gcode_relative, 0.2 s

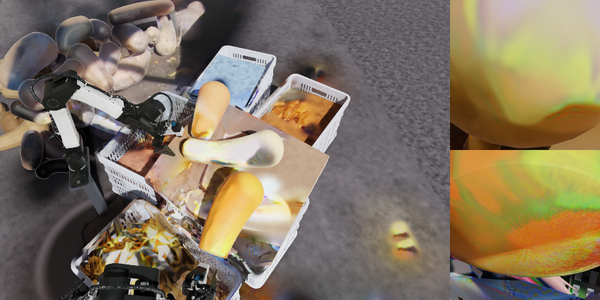R 389 -265 10, 56 80 -22, 82 -58 -1, 53. L 402 262 53, 62 -27 -73, -49 -87 -9, 94. Camera 328 -664 1098, 19 61 -77, 95 -30 0

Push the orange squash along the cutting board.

T1 G91 G1 X0.7 Y0.0 Z0.1 A-0.1 B0.0 C-0.1 S51.9
T2 G91 G1 X-0.3 Y0.2 Z0.0 A-0.2 B0.2 C-0.1 S94.0
